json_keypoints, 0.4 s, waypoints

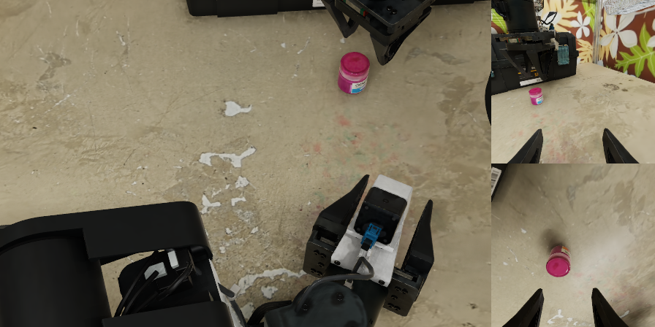R 442 -140 89, 2 -5 -100, -76 -64 2, 51. L 247 -142 84, 89 -47 1, -46 -89 -2, 59. Camera -112 1 716, 54 -1 -84, -2 -100 0
{"right": {"points": [439.8, -134.3, 208.5, 469.0, -117.3, 88.1, 415.1, -162.8, 89.3]}, "left": {"points": [140.6, -86.5, 82.4, 228.4, -177.2, 83.2, 265.1, -107.3, 85.1]}}

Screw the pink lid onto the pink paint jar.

{"right": {"points": [412.7, -144.3, 250.5, 443.2, -126.2, 130.4, 388.5, -172.6, 131.0]}, "left": {"points": [140.9, -85.9, 81.7, 228.0, -177.7, 82.4, 265.6, -107.1, 84.4]}}
